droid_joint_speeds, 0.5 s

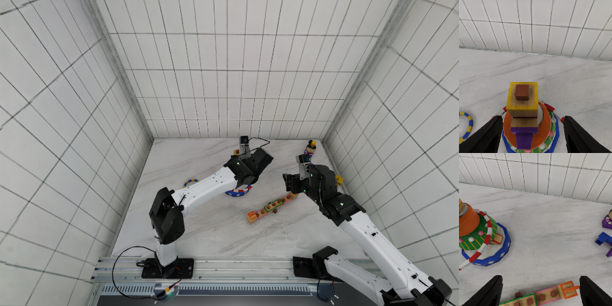R joints 30 53 50 -29 9 6, 297 -202 259, 83 20 -52, 22 -97 -1, 73. L joints -53 105 98 -42 -48 -41, 377 8 270, 86 10 -50, 11 -99 -1, 56. Camera -129 61 893, 65 0 -76, 0 -100 0

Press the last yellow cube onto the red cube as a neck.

[0.00, 0.00, 0.00, 0.00, -0.01, -0.01, 0.21, 0.02, 0.02, -0.02, 0.06, 0.01, 0.02, 0.40]
